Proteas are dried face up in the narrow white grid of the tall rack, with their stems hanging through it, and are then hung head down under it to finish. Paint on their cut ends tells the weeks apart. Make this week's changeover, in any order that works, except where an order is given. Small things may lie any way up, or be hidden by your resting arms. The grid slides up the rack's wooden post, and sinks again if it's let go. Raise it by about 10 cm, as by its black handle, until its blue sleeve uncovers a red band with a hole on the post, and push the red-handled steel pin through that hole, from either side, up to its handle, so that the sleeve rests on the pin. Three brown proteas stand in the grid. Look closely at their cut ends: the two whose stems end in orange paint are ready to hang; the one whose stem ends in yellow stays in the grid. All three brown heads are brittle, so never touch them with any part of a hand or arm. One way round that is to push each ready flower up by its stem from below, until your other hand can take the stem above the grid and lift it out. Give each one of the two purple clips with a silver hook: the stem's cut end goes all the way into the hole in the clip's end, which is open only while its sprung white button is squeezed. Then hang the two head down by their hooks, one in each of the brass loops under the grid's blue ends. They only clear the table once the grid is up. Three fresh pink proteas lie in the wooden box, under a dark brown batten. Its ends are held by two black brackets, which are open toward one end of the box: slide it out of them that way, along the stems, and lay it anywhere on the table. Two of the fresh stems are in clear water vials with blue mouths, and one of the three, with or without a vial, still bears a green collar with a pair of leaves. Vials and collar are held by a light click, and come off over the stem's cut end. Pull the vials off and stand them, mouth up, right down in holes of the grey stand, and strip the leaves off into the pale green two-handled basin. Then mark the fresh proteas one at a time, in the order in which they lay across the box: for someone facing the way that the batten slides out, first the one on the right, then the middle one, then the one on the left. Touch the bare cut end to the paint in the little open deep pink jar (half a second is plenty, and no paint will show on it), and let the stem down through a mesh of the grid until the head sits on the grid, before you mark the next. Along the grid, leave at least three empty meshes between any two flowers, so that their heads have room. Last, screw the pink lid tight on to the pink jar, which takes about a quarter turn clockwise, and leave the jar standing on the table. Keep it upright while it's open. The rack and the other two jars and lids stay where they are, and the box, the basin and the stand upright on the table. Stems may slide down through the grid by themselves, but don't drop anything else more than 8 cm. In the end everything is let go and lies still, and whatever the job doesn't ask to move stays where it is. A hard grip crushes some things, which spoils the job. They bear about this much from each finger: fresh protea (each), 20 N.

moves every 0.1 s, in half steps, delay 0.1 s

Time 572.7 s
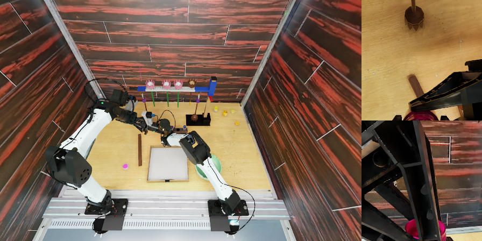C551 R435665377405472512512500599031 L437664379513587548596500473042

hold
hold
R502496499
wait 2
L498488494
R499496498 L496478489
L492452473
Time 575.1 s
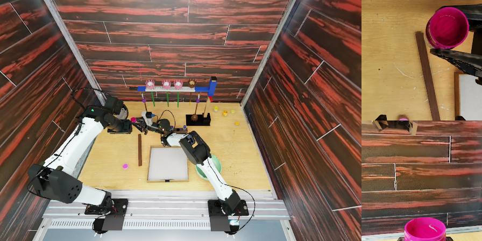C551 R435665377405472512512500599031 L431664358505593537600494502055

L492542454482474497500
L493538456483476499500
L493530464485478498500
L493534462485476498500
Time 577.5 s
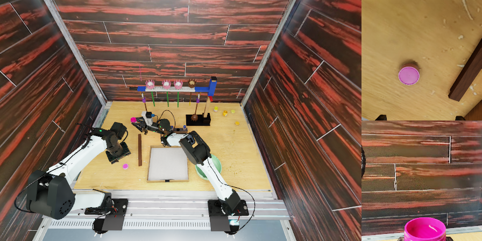C551 R435665377405472512512500599031 L426692331499600507581497558055

L496514474489486497500
L496514472487488498500
L496516472487488498500
L496514474487490498500
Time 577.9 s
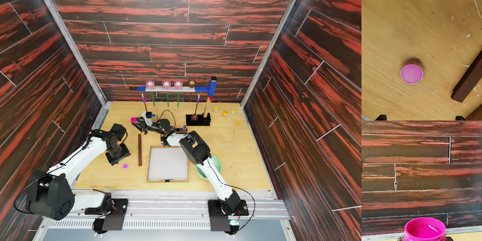C551 R435665377405472512512500599031 L426693329499600505579497562055

L495510478489492499500
L497506482491494499500
L497504482491496499500
L497504482491496499500
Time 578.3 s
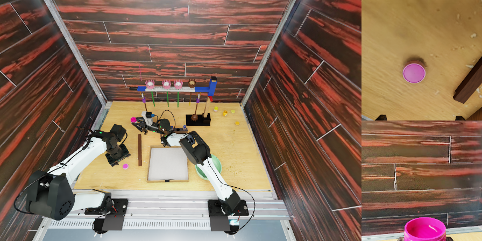C551 R435665377405472512512500599031 L425694329500600505578497563055

L499504482489496499500
L499506482490496501500
L499506482490496501500
L497506482490496501500
L497506482490498501500
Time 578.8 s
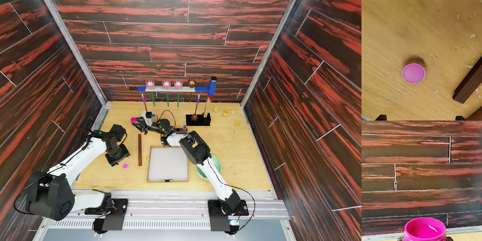C551 R435665377405472512512500599031 L425694329500600505577497563055

L499506482490498501500
L499506482490498501500
L499506482490498501500
L497506482490498501500
L497506482490498501500
L499506482490498501500
L499506482490498501500
L497506482490498501500
L497506482490498501500
L497506482490498501500
L499506482490498501500
L497506482490498501500
L497506482490498501500
L499506482490498501500
L499506482490498501500
L495518483490498501500
L493530485490498501500
L491554490490498501500
L491566497492500500500
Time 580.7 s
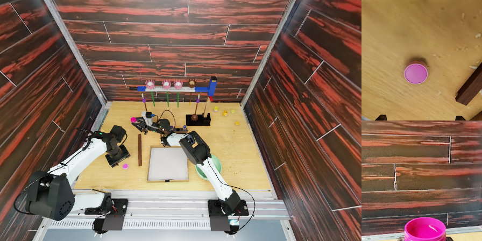C551 R435665377405472512512500599031 L425697328500600503577498564055

L492558500494500500500
L495550504
L496542507
L497544503
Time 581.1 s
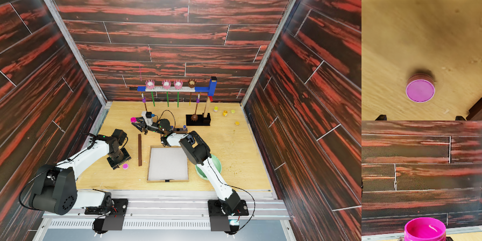C551 R435665377405472512512500599031 L424705328499600503576499565055

L498534499
L498528499
L499526496
L498528492494502500500
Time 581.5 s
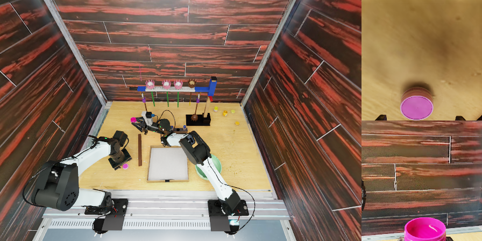C551 R435665377405472512512500599031 L424709330500600504576498565055

L497528490492502500500
L497522490492502500500
L497522490492502500500
L496524489492502500500
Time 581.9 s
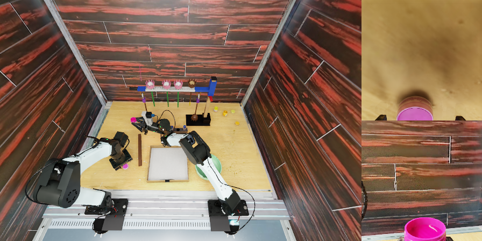C551 R435665377405472512512500599031 L424712330500600504576498565055

L496524487492502500500
L498518486492502500500
L496512489492502500500
L496510489492500500500
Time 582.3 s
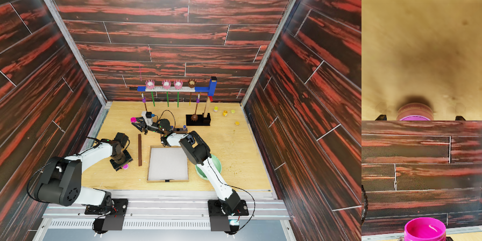C551 R435665377405472512512500599031 L424713330500600504576498565055

L498510486492502500500
L498510486492500500500
L497510484492500500500
L497508484490500501500
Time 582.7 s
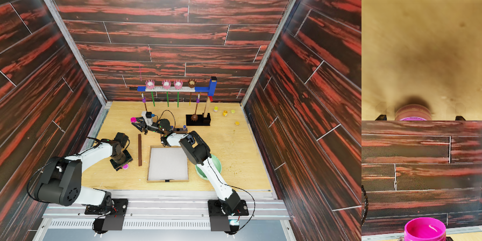C551 R435665377405472512512500599031 L424713330500600505576497565055

L497508484490502501500
L497508484490502501500
L497508484490500501500
L497508484490500501500
L497508484490500501500
L497508484490502501500
L497508484490502501500
L498506486492500500500
L498504486492500500500
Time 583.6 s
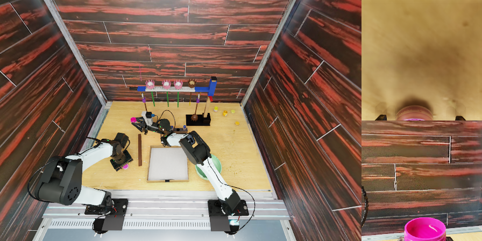C551 R435665377405472512512500599031 L424714330500600504576498565055

L496504487492500500500
L496504487492500500500
L496504487492500500500
L498504488492502500500
L498504488492502500500
L498504488494502500500
L500502492
L500502492
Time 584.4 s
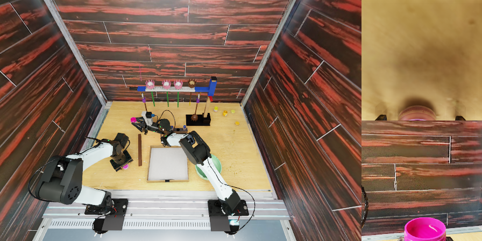C551 R435665377405472512512500599031 L424714329500600502576499565055

L498502492
L500502492
L500502492
L500502492
L500502492
L500502492
L500502492
L498502494
L499502496
hold
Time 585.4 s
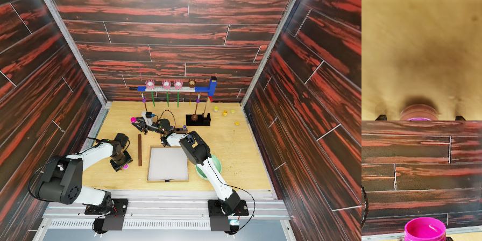C551 R435665377405472512512500599031 L424714329500600501577499564055

hold
hold
L499500498498500501460
L499500498500500500460
L500500500500500500462
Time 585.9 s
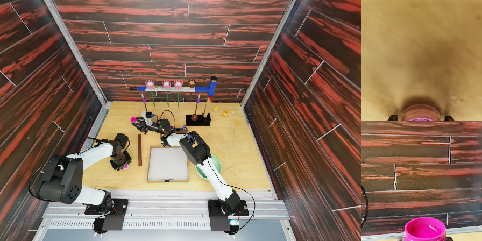C551 R435665377405472512512500599031 L423715328500600500577500564031

L501500502500500500469
L501500502500500500469
L501500502500500500469
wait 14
L501482502
L501468502
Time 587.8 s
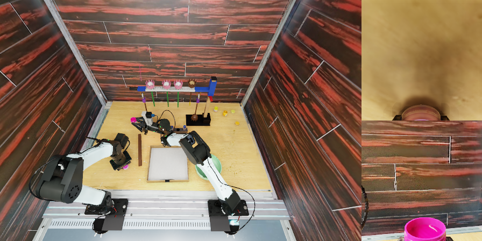C551 R435665377405472512512500599031 L423714328500600500577501564031

R499502498 L500440500
R497502497500502500490 L499420496
R497504497 L498426492
R492510488502508499490 L492424488
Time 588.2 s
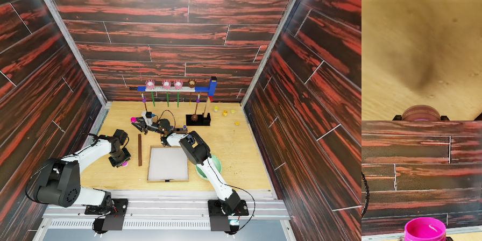C551 R435665377405472512513500599031 L424704331500600503577498564031

R485516479502514499490 L485424486
R485518477501516498490 L485428486
R487512479504514499490 L481422491
R496498487506514500490 L476422491
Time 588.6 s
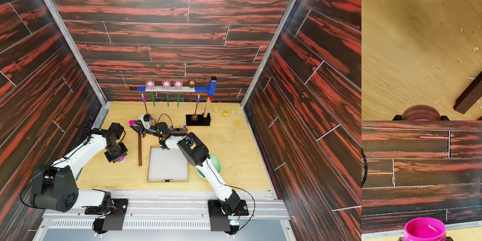C551 R431670373405474517517500599031 L422693332500600502576499565031

R503490495505514503490 L475426493
R502490493505514503490 L475422495
R498484486507514502490 L475422493
R497482482507512504490 L477432492494502500490
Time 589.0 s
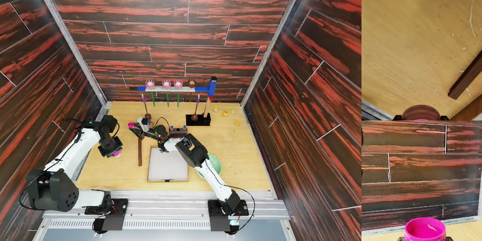C551 R430672373406476522523499597031 L418680334500600504576498565031

R494484479507514504490 L477438492492502500490
R493482477507516504490 L479440492492502500490
R495484478507518504490 L486454496492494500490
R495484478507518504490 L493468498493488498490
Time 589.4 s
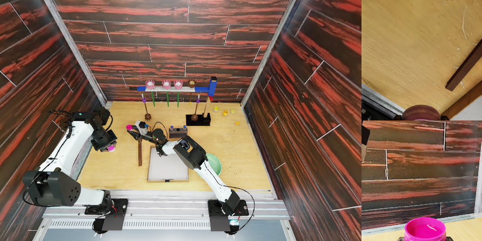C551 R427675369407477528529498596031 L415669336500600504575498566031

R496480480507518504490 L501488496493482498490
R497478484509518503490 L504496501495478497490
R497482482509520503490 L506496506497470497490
R495482478509520503490 L506496513499466496490
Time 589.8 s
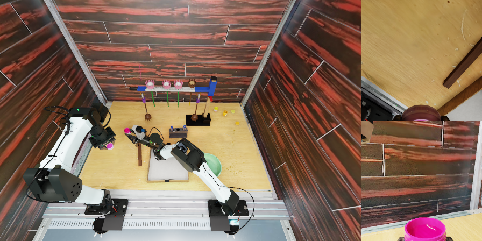C551 R425677366409477534536496593031 L415667337500600501570499571031

R495484478507520504490 L506496513499468496490
R496486480507518504490 L505496511499470496490
R497490484507518504490 L505496511499468496490
R500494485505518503490 L507496515501464496490
